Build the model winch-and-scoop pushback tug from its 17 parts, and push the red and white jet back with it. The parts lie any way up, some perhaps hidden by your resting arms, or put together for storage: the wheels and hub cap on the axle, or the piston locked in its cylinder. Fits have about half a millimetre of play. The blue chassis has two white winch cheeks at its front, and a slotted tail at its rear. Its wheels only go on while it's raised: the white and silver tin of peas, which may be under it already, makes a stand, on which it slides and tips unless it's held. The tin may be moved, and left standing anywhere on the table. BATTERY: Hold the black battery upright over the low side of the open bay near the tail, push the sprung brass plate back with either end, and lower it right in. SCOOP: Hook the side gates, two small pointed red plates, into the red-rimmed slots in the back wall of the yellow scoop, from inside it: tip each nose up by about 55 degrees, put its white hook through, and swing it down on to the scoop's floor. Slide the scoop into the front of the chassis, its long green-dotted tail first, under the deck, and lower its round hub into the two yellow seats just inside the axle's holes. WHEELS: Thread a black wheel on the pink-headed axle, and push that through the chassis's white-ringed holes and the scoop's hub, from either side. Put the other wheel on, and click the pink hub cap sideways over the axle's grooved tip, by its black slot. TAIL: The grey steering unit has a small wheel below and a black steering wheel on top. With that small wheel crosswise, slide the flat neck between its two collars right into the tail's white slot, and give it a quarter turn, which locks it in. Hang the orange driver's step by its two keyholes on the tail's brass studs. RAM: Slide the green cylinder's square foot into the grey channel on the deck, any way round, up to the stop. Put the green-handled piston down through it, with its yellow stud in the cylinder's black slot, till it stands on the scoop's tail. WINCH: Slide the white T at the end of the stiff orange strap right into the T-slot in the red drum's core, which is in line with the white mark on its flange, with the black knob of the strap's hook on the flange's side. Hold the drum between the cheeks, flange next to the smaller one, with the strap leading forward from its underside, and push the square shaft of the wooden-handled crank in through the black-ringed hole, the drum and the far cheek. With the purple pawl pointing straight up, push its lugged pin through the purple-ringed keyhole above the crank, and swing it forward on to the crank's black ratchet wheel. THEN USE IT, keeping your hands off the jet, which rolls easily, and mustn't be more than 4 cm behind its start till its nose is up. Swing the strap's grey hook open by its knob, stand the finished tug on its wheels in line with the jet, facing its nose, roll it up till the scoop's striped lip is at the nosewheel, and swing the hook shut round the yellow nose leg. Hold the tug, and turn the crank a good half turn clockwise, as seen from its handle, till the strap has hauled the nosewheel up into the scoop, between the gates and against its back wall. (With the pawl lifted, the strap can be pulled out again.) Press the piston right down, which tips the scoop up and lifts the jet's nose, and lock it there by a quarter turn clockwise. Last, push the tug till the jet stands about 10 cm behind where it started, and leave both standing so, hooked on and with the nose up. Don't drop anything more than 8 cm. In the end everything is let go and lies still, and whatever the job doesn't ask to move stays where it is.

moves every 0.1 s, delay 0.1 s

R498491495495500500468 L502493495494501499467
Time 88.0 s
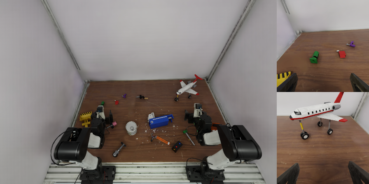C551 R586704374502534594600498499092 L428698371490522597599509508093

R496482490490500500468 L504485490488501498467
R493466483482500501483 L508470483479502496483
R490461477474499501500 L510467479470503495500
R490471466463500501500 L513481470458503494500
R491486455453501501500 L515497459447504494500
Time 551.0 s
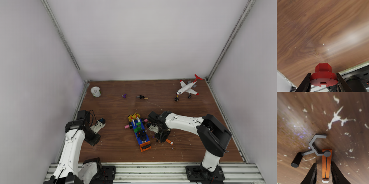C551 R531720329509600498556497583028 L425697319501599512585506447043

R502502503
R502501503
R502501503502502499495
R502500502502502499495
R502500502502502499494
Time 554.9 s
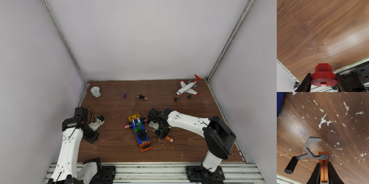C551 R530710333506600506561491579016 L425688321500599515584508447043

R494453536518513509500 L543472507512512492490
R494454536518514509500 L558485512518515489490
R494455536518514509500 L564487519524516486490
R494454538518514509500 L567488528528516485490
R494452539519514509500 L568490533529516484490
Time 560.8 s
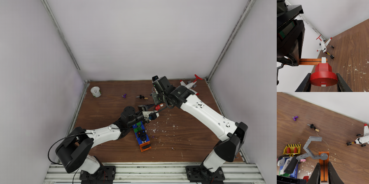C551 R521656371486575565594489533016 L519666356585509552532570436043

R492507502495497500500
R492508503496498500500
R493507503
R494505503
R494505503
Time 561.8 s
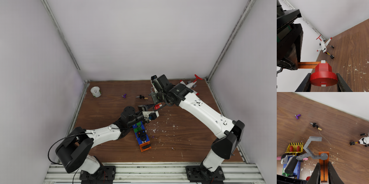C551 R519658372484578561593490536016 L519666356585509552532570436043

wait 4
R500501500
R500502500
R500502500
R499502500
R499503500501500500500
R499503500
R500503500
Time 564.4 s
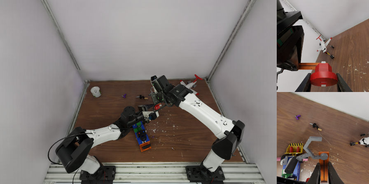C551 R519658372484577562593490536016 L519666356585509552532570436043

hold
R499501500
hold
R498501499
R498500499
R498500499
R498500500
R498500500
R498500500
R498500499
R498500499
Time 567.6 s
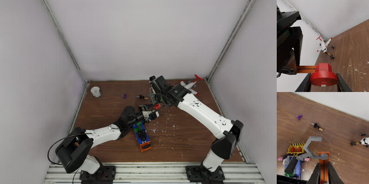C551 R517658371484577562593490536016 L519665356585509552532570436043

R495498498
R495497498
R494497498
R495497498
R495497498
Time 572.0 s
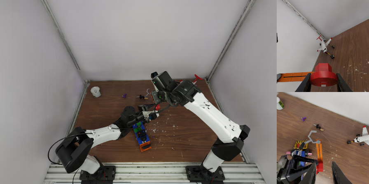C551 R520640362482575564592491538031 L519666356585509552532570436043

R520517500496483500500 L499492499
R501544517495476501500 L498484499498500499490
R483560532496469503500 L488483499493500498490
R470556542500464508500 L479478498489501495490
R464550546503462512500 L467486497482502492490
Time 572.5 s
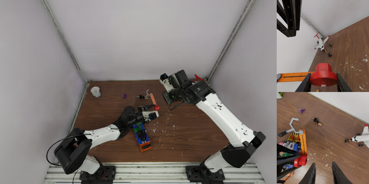C551 R531651366474579555585492552032 L517667355584513552531566432043

R462550547505461513500 L459501495475503491490
R463551545505460513500 L456519491469505491490
R464551543505460513500 L456530486465507492490
R466550541504461513500 L458530484465508491490
R467549539504461513500 L459526482466509490490
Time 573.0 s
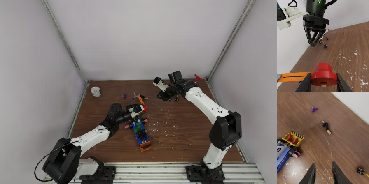C551 R524676387448577538559501580032 L499671357584521550539539417044

R465542539505466513500 L466527481470509490490
R464540537505470513500 L473529481474510490490
R461541532504478510500 L486529481482510492490
R460543530502485508500 L495528485488508494490
R464538522500490506500 L501515489495507496490
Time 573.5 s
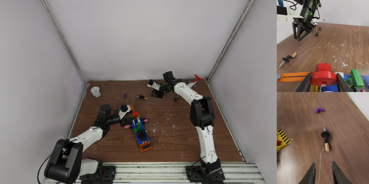C551 R514699407432570521532502595032 L484684354588528539539504408044

R466531517499493506500 L502500494500505496490
R474517505498494505500 L502491498503504497490
R483506496497495505500 L501491498503503497490
R489500491496496504500 L501493498503503498490
R491500489496496504500 L501493499503503498490
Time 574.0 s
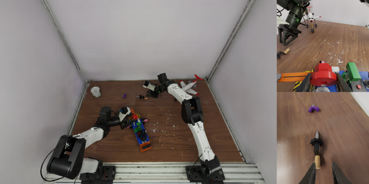C551 R507709415430569521528499596032 L485688352589528535537499407043

R492500489496497504500 L500494499502502498490
R492502489495496504500 L500496499
R493503490496497503500 L500497500
R495503491496498502500
R496504494497499501500
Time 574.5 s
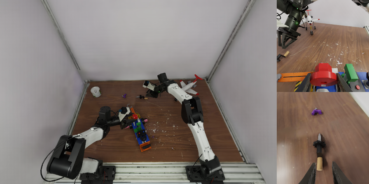C551 R505708414428567518525501597032 L485686351591526534535501406043

R499505495
R501506497
R502505498
R502502500
hold
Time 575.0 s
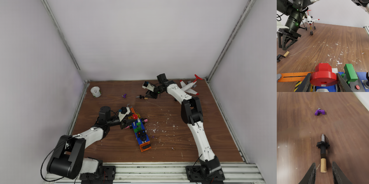C551 R504708413427566516524503597032 L485686351591525533534501406043

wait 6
R498504501
R495506502
R490511503
R486514503502500500500
R485512504
R485506506504500500500
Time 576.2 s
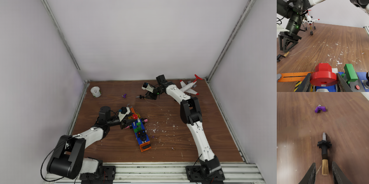C551 R502713412427567514524506597032 L485686351591525533534500406043

R488504507504500500500
R490504508504500500500
R490502510504500500500
R489499510505500501500
R490496509505500501500
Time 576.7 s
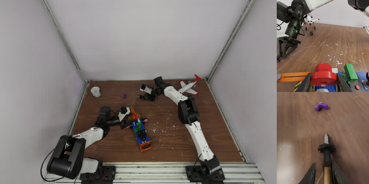C551 R499716412427567513524506597032 L485686351591525533534500406043

R491497507504500501500
R492498508504500500500
R493497508505501500500
R494496507504501500500
R495495505504500500500
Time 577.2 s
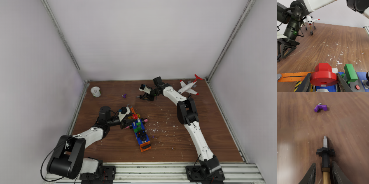C551 R498717413427567514524506597032 L485686351591525533535500406043

R495495505504500500500
R496495505504500500492
R496495505504500501492
R497495504503500501484
R498496504502500501485
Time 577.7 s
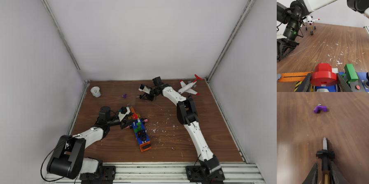C551 R497717413427567515524504597022 L485686351591525534535500406043

R499497502501500500488
R499498501501500500491
R500501500500500500495
R500502499499500500495
R500502499499500500495
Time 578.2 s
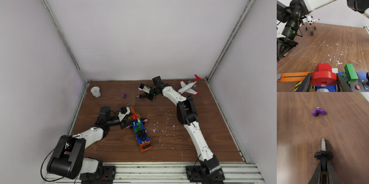C551 R497715414427566517524502597013 L485686351591525534535500406043

R500502499
R500502499
R500502499
R500502499
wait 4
R501493496
R503487494
R506479482500497502490
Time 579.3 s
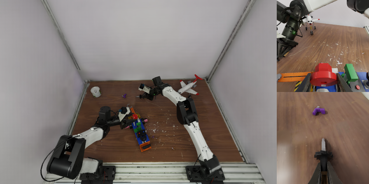C551 R497716414427567516524503597013 L485686351591526534535500406043

R509468472501494504490
R514465451501487508490
R515462441504480513490
R514460431507474519490
R515458430509470523490
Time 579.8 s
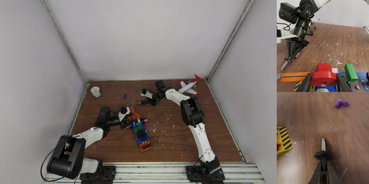C551 R502715393422563500510512599013 L485686351591526534535500406043

R516460427509469525490
R516462423509468526490
R515466428507471523490
R513469435505475521490
R509472457504483515490
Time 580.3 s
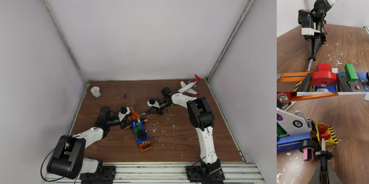C551 R507709368414544474473505596013 L485686351591526534535500406043

R508476472502490511490
R506477485501496508490
R505479490501498506490
R505481493500499505490
R505481493500500504490
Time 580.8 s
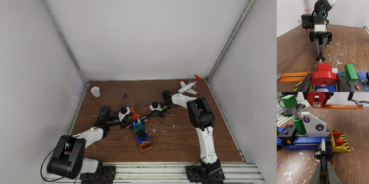C551 R508706362414539467465500594013 L485686351591526534535500406043

R504484495
R502489496
R500496498
R500502499
R500503499
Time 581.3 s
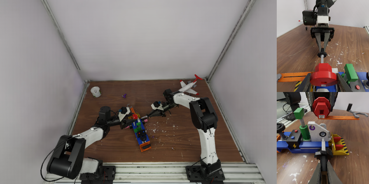C551 R509702361412536468465499594013 L485686351591526534535500406043

R500503500
R500503500
R500502501
R500502501
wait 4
L500503500
L500505500
L500509500
L500513500
L500516499
L500518498
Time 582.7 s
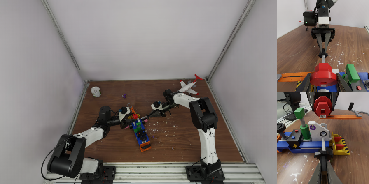C551 R509702361412536467465499594013 L485687352591525534535501406043

L500517497
L500515497
L501513497
L502512497
L502512497
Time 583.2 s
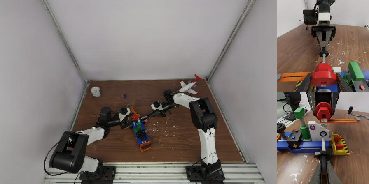C551 R509702361412536468465499594013 L485689352591525534535502406043

L503512496
L502513495
L502513495
L502515495
L502515495
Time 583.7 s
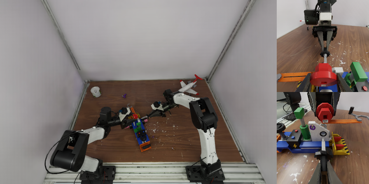C551 R509702361412536468465499594013 L485689353590524535536503407043

L502516494
L502515494
L502515494
L502514494
L502512493
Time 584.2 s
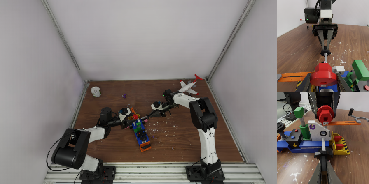C551 R509702361413536467465499594013 L485691354590524535536502407043

L502511493
L502511493
L502511493
L502510494
L501506497
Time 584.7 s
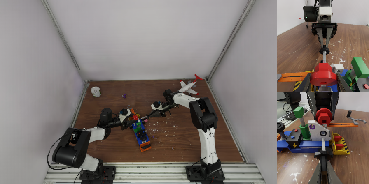C551 R509702361413536468465499594013 L485694352590525535536501407043

L501502499
hold
hold
hold
hold
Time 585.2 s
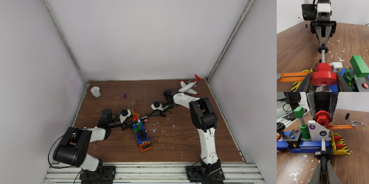C551 R509702361413536468465499594013 L485694352590525534535501406043

L500502500
R499500499 L500504500
R498500499 L500507499
R497500499 L500509499
R496500498 L500509500500501499490
R496501497 L500508501
R497501497 L500504501
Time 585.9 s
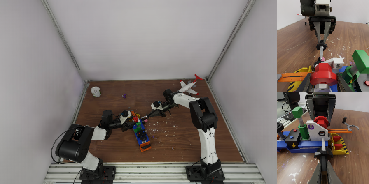C551 R509702362412536468466499594013 L485698352590526534535499406043

R496501496498500500490 L500501500
R496501494 L500501500
R495501493 L500503500
R494501492 L499504500
R495502492 L499503500
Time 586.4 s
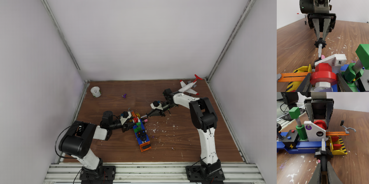C551 R508702363412536469467499594013 L485701352590526534535499406043

R495501492 L499502500
R496501492
R497501492
R498500492
R498500493
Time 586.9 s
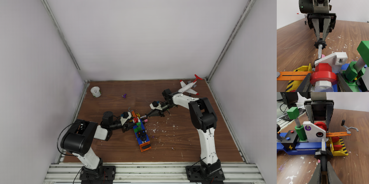C551 R507703363412536469467500594013 L486701352591525534535500406043

R498500493
R498500493
R498499494
R499497496
R500496498
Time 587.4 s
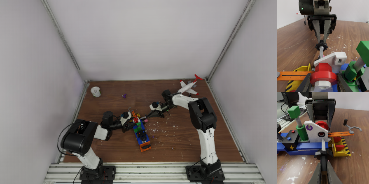C551 R507704361412536468466501594013 L486701352591525533534500406043

R500496499
R500495500
R500495501
R500495501
R500495501
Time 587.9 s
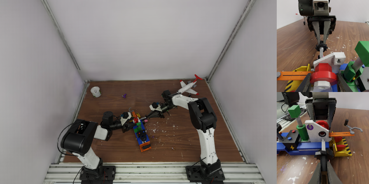C551 R507704360413536468466502594013 L486701351591525533534500406043

R500495501
R500496500
R500498500
hold
hold
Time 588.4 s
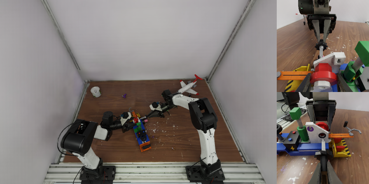C551 R507703361412536468466501594013 L486701352591525533534500406043

hold
R499500500 L500500501
R499499499 L499500502
R498499498500500501490 L499500502
R498499498 L499499502
R498499498 L500499502
R498499499 L500499502
R498500499 L500499502
R498500498 L500499502
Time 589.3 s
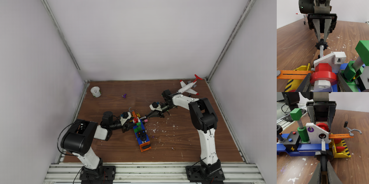C551 R506702360412535468466500594013 L486701352591525533534500406043

R499500498 L500499502
L500499502
L500499502
L500499502
hold
